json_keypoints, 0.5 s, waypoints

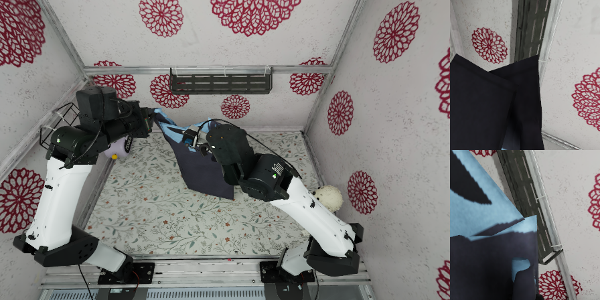R 277 -67 491, 96 15 -23, 26 -30 92, 12. L 357 152 494, 88 -33 -35, 40 10 91, 11. Camera -130 -67 875, 65 -1 -76, -1 -100 0
{"right": {"points": [161.4, -85.3, 518.3, 272.7, -62.8, 476.4, 281.0, -72.2, 505.3]}, "left": {"points": [251.7, 191.4, 535.9, 363.3, 153.8, 508.0, 350.8, 150.6, 479.7]}}

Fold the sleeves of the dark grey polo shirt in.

{"right": {"points": [161.4, -85.1, 518.3, 274.3, -64.6, 481.7, 279.6, -70.5, 500.0]}, "left": {"points": [251.8, 191.4, 536.0, 361.1, 153.3, 502.9, 353.1, 151.2, 484.7]}}
